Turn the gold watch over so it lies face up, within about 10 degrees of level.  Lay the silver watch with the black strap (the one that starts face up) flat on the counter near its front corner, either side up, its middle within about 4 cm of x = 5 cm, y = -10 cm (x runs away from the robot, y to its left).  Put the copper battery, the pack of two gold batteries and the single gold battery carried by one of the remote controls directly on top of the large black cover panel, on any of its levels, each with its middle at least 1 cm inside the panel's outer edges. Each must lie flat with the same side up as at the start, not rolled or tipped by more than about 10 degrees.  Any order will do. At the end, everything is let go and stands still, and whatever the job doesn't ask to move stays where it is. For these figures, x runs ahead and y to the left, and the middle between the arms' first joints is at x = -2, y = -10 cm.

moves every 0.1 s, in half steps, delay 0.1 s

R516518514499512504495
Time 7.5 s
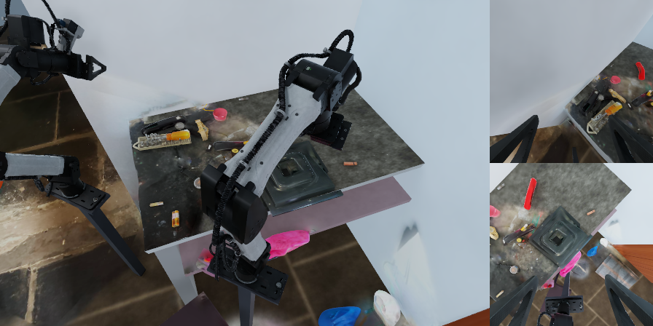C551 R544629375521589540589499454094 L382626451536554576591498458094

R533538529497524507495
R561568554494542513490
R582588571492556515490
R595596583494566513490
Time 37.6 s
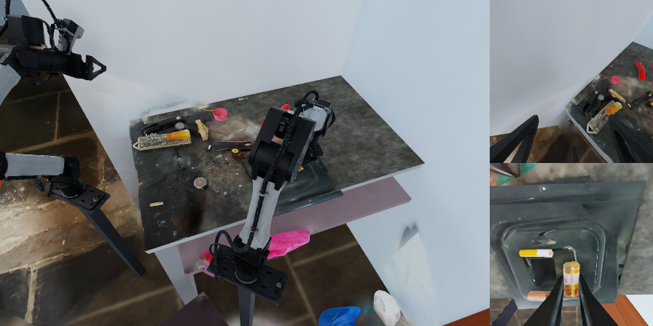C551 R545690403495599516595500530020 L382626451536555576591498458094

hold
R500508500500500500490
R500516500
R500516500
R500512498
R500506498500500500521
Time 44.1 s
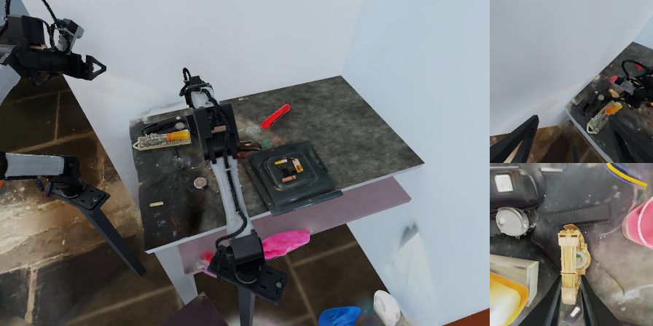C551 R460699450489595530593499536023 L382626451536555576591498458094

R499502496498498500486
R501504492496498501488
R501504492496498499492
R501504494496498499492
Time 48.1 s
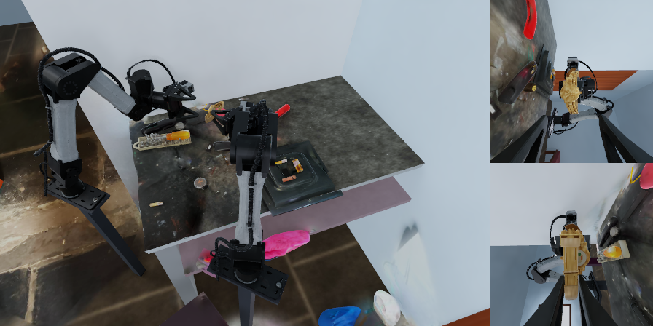C551 R473660433417500556500600500019 L459661443596500473500400499069

hold
L524500496
L547500493
L567498490
L577490498
L566486508500492498500
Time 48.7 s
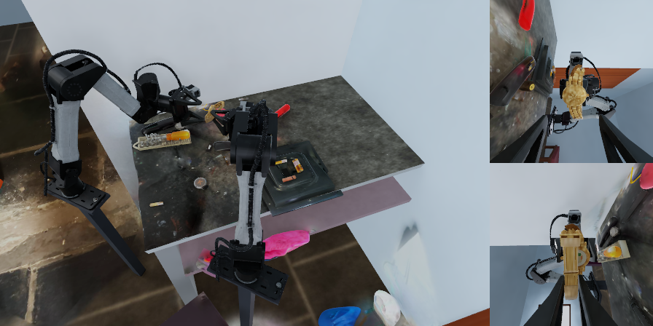C551 R473660433417500556500600500019 L467663438595501468501400500069

L557488514500490500500
L537490519500490500500
L524490523500490500500
L513490522500492500500
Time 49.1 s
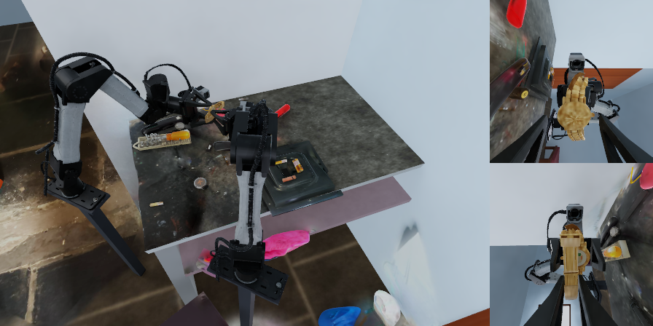C551 R473660433417500556500600500019 L473663437595501469501400500069

L510490523500492500500
L509488521502494500500
L509488521502494498500
L507488517502494498500
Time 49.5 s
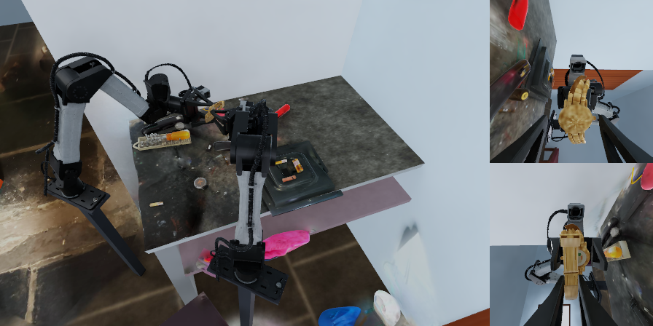C551 R473660433417500556500600500019 L474662438595501470501400500069

L502496512
L501500506
hold
hold
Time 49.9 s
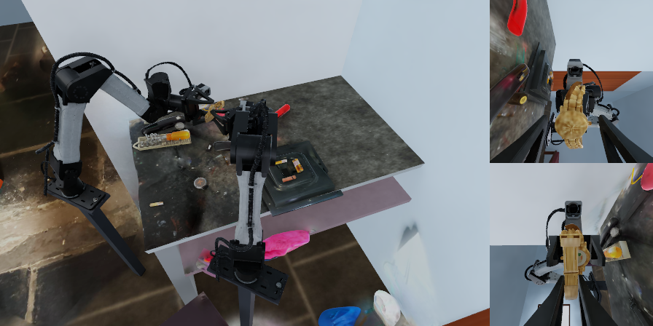C551 R473660433417500556501600500019 L474662440596501472501400500069

hold
hold
L500498500500500500492
L500498500500500500492
L500498500500500500484
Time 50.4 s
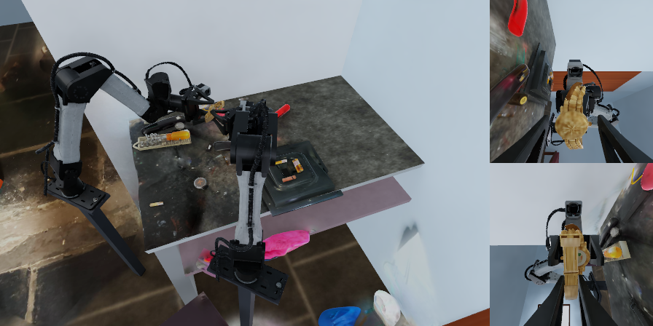C551 R473660433417500556501600500019 L474662440596501472501400500062

L500498500500500500484
L500500500500500500484
L500500500500500500484
L500500500500500500484
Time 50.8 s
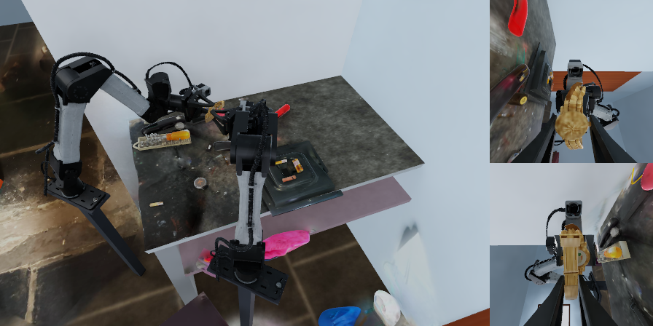C551 R473660433417500556501600500019 L474662440596501472501400500043

L500500500500500500484
L500498500500500500492
R500502500498500500528 L500498500500500500492
R500502500498500500528 L500500500500500500492
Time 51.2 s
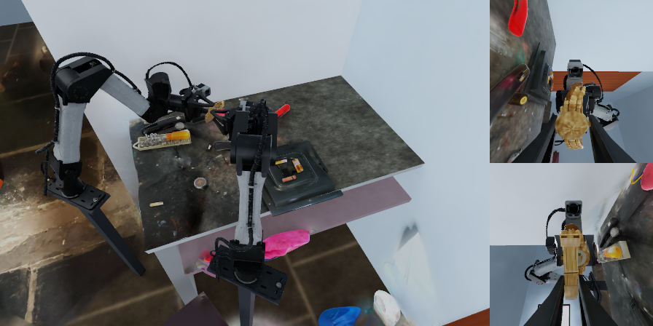C551 R473660433417500556501600500027 L474662440596501472501400501043

R519502489498500500519 L489500506505500503490
R537506474 L475500510509500507490
R560506453497502492500 L475502512521500521490
R570506431496502486500 L476496516533500531490
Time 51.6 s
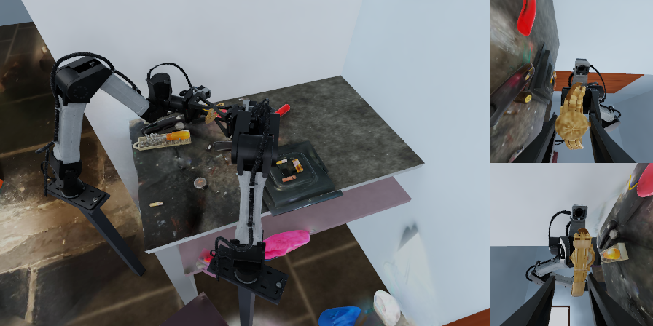C551 R479659432419500558501600501046 L473667441596507473508400502042

R558506416496500472500 L480486517547504541490
R545512412492500461500 L482480517556506548490
R538526403486500449500 L476500514558508560490
R539542395479502444500 L467526507555508569490
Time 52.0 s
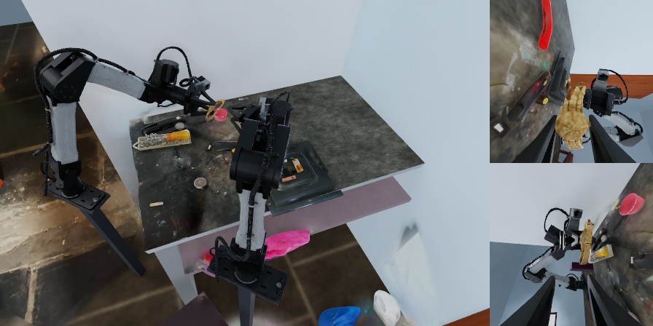C551 R490652423423511563521597508046 L474663448592533479529406480042

R552552387476506435500 L460538500550512575490
R563548379475508427500 L457540496548514580490
R569542368476508419500 L461542494547518580490
R570538362475506415500 L459556496543520583490
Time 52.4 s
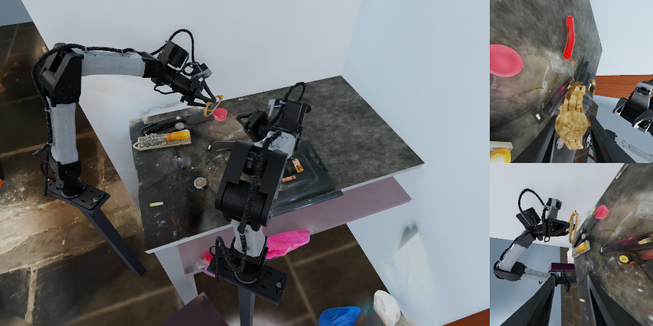C551 R501651410437537568552585503046 L472663452575565491556430456042

R566540359473504415500 L453568499537520585490
R562542361470502420500 L452568503533518584490
R562540365468500422500 L450562504530518580490
R565532369470500422500 L452558503530518578490
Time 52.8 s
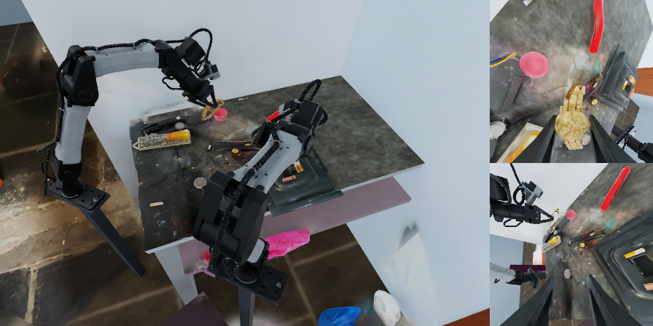C551 R514651392464563569584554495046 L470671455545589502573464441042

R565524371470498422500 L453572499526518575490
R566520373470498424500 L455586497523518571490
R556518390470498434500 L456600492517514558490
R546518406472498446500 L461604494511510545490
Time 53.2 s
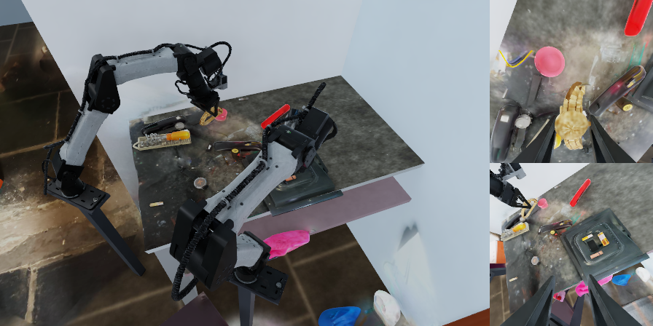C551 R526650375496576565598514490046 L469682455517598512574495433042

R525520438477496467500 L469586497506506527490
R510520462481496485500 L480578499505504517490
R499520480486496498500 L490554501503504510490
R496518486488500504500 L498534500503504504490
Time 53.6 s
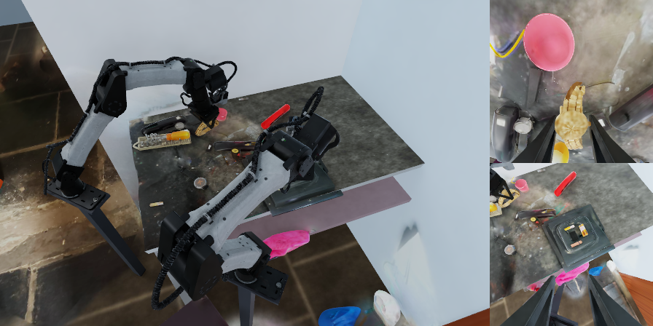C551 R529650369507580560600497492046 L465693455506599514573505432042

R494516489491500505500 L498520498503506504490
R494516489491502507500 L495516495501506504490
R495514491493502507500 L493514493499504504490
R497510494495502505500 L493514491499504504490
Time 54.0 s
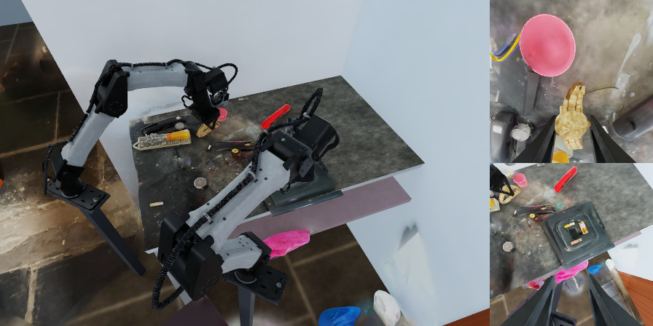C551 R529651368507581558600498492046 L465694455507599515573505432042

R498506498 L493512491
R498504500 L495506495
hold
L504494499
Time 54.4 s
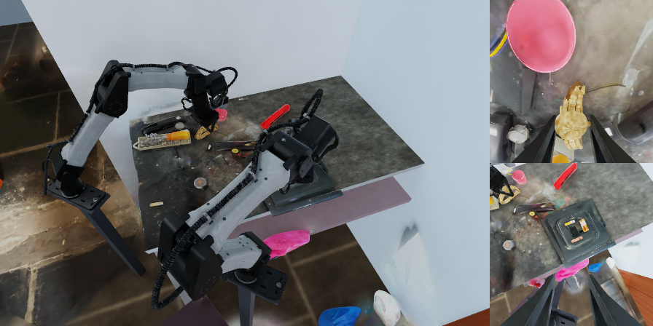C551 R529652367507582557600498491046 L464696454505599514572506431042

L502494500
L502494500
L500494500
L500494502
L500496500
L500494500
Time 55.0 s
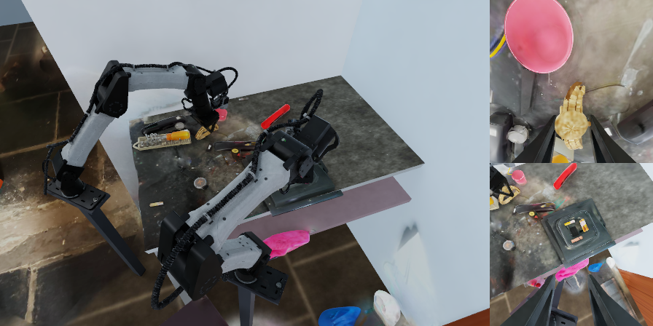C551 R529652367507582557600498491046 L464696454505599514572506431042

L500496500
L500496500
R471514510493488497500 L500504500500500500505
R444526521487478492500 L500512500
